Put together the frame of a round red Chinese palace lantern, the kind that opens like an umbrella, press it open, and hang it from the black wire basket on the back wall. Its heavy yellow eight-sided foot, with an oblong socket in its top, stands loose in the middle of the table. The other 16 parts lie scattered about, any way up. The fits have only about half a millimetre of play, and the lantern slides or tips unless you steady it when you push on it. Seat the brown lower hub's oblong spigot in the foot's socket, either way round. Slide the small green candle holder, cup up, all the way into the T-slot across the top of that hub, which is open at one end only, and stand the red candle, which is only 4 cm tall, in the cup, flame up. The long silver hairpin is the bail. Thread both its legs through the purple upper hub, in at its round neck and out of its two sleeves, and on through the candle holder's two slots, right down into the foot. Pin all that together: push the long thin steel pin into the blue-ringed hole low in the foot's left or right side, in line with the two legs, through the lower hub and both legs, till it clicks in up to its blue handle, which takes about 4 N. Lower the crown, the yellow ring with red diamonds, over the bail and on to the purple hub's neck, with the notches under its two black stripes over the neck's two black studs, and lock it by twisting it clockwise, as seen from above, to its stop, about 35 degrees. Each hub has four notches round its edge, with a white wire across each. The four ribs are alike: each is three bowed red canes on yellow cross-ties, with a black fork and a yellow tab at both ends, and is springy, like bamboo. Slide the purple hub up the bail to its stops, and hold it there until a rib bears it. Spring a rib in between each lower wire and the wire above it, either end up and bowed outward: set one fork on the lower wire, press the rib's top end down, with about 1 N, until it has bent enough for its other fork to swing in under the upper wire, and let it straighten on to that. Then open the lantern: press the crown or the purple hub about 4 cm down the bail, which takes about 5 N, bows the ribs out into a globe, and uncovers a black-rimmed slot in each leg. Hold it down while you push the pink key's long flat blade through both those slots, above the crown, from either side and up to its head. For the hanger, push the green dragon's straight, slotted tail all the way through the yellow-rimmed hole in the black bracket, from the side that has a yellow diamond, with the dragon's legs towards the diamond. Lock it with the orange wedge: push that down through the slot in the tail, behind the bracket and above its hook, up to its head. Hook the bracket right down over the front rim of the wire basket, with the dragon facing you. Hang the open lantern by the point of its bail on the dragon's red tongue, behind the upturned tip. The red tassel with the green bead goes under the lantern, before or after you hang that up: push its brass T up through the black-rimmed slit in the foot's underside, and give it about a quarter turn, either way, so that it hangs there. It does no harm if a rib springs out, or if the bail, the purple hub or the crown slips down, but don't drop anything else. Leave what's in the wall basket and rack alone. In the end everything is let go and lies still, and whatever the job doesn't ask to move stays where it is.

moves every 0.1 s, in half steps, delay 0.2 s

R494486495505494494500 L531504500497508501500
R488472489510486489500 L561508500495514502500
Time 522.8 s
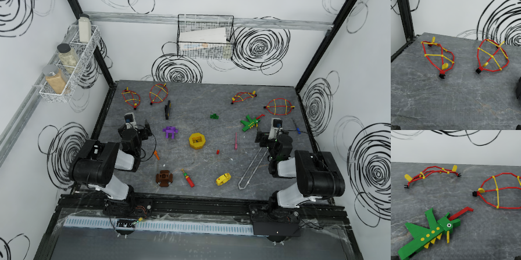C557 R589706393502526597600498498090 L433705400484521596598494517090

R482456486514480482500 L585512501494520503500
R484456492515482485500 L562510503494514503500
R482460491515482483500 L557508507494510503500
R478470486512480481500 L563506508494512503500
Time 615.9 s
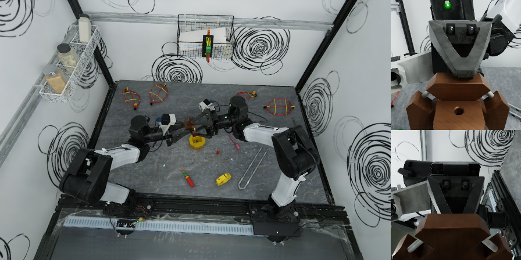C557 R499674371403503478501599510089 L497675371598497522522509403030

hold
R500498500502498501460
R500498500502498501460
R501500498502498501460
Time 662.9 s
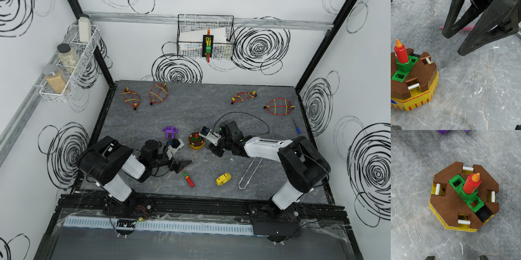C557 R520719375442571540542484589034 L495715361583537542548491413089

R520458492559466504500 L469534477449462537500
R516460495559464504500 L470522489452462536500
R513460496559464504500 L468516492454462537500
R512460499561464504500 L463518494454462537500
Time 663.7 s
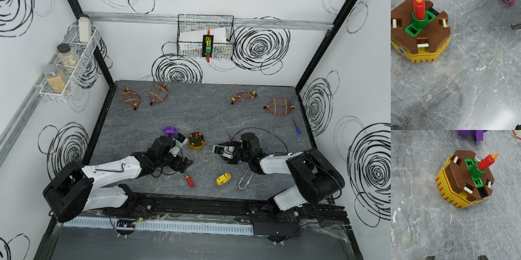C557 R530718371430552549515444581034 L491715359554572543576479439089

R506474497556462500500 L454502515460468533500
R505476496556462500500 L450500528460466533500
R503474495556462500500 L449496534461466532500
R499474497556462500500 L446494544463468533500
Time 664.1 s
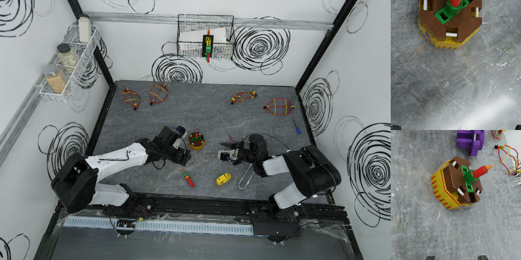C557 R533718372423541548503427568034 L487713364537586535587481455089

R497474501556464500500 L443492549463472533500
R494476499545472501500 L454494532471480526500
R492476503541474499500 L454494532473482522500
R492474507541474499500 L453494534473484522500
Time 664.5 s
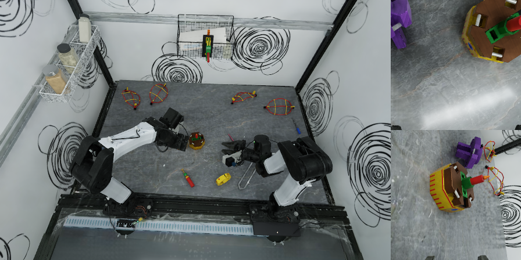C557 R535718372416532544494414551034 L482712376520595525595487473089

R494478512538476500500 L455490549473484522500
R492482516536478501500 L455490551476486519500
R490482515533480501500 L458492537479490518500
R491482513530482500500 L462494525480494517500
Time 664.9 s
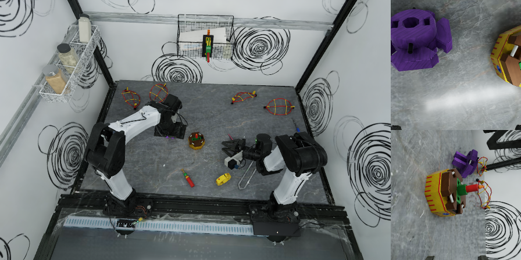C557 R534716374412526540488407536034 L477711387511598517598492484089

R494482512525484499500 L467496517481496515500
R494484511521486499500 L472496510484498514500
R494492508515490501500 L475496505485498512500
R495496504509492500500 L481496497488500510500
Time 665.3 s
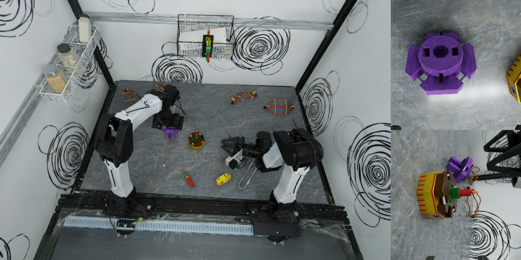C557 R534715376409522536486404523034 L473710394506599511599495489089

R494494508512492499500 L485496490491500509500
R492490516516490499500 L487496486492502507500
R492492520518488500500 L489496487495502506500
R493496519516488499500 L490496488495502506500
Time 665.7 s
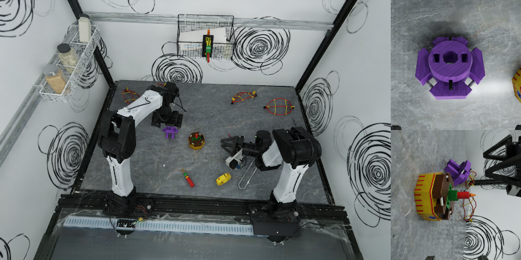C557 R533715377408520534485403517034 L472710395504600508599497490089

R495496513513490500500 L492498489495502506500
R494494511512492499500 L493496492495502504500
R495496509509492500500 L496498495
R495494506507494499500 L497500496
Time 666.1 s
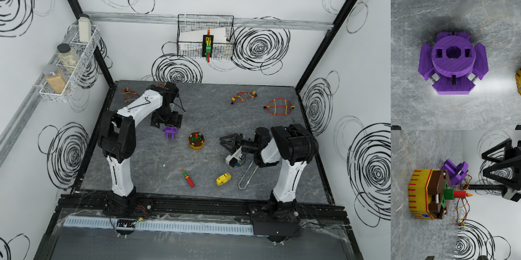C557 R532715379407518531484402509034 L471709394502600507599499489089

R497496505
hold
hold
hold
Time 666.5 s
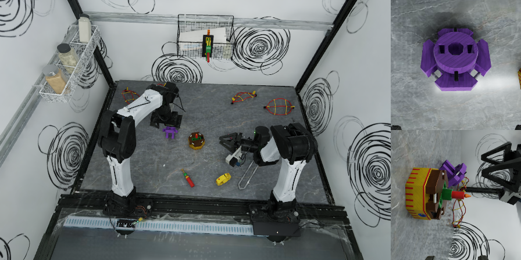C557 R532715379406517530483402505034 L471709393501600505599499489089

hold
hold
hold
hold
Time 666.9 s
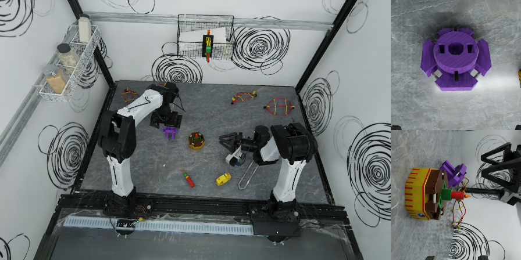C557 R532715380406518529483402506034 L471709393501600505599499489089

hold
hold
hold
L502506522488500501500
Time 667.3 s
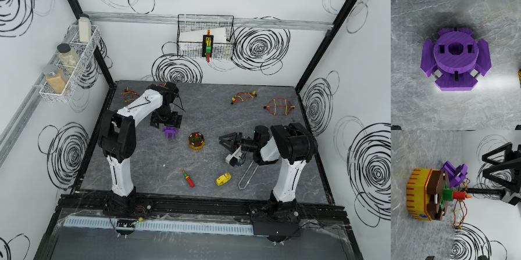C557 R532715380406518529483402506034 L471709393501600505599499489089

L506510541476500503500
L503540547470500505500
L498560521468500506500
L494566495467502503500
L499540488477502501500
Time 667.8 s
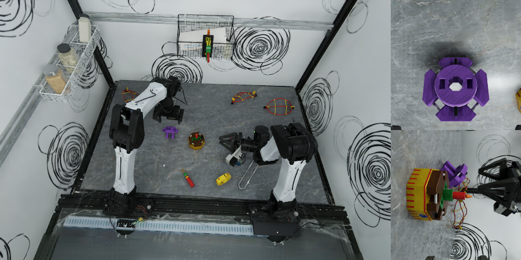C557 R532715380406518529483402506034 L472715404498600497599501490089

L501530489485502499500
L502524488490500497500
L502528488492500498500
L502532488492500498500
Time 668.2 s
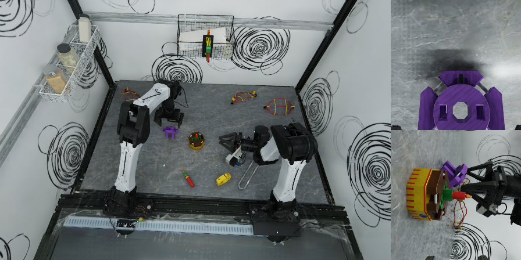C557 R532715380406518529483402506034 L471721404497599489599502489089

L502530488492500498500
L503530486492500498500
L503528486495500497500
L502530483
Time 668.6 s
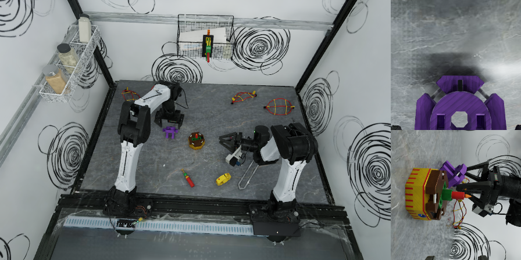C557 R532715380406518529483402506034 L471724404497599488599502488089

L504530484
L505522487
L506518489
L506514489
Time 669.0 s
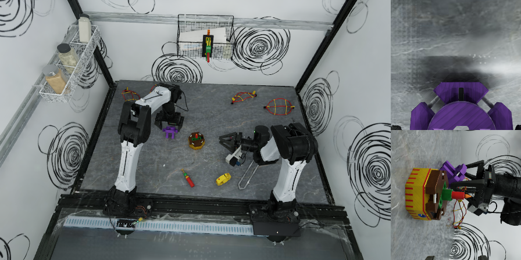C557 R532715380406518529483402506034 L471727403497599488599502488089

L506510489
L504508488
L505508487
L505508487
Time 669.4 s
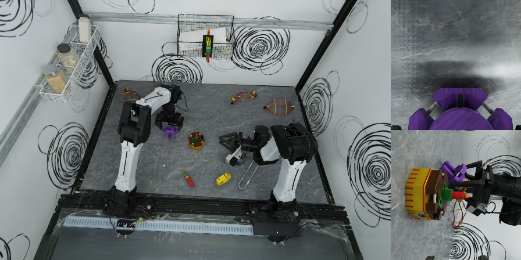C557 R532715380406518529483402506034 L471728403497599488599501488089

L505508487
L503508486494500499460
L503506490496500500460
L501502494497500501460
L500502496497500501460
L500502496497500501460
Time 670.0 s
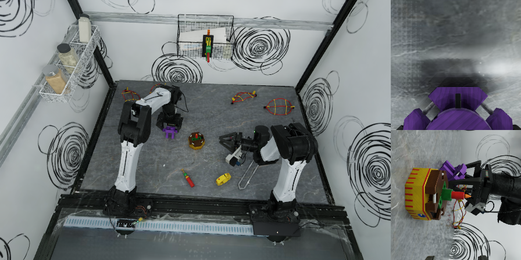C557 R532715380406518529483402506034 L472728402498599487599501489076

L500502496
L500502496
L497502496
L497502496
L498502495
L500502496
L499502497
L497502496
L497502496
L500502496
L500502496
L500502496
L497502496
L503478495
L507454490500500500490
L537426476507498499490
L568398470519496498490
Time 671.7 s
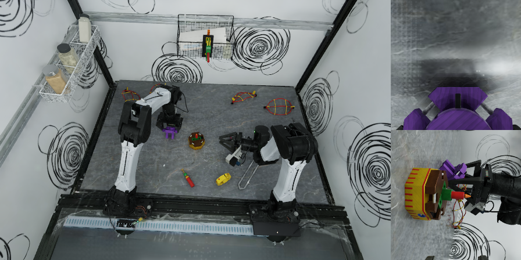C557 R532714380406518529483402506034 L471728400497598483599501489076

L594376466531494496490
L574382482534492495490
L570376487538488492490
L568378486539484493490
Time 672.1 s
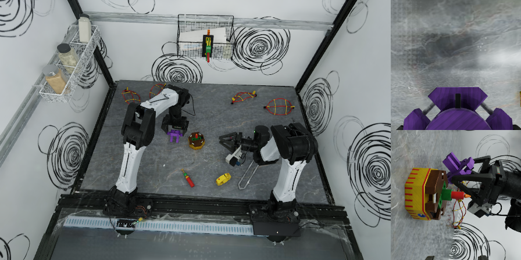C557 R532714380406518529483402506034 L483720391495599484599503486076

L579372478544482493490
L594364470553482494490
L602358465560480493490
L587372475565474493490
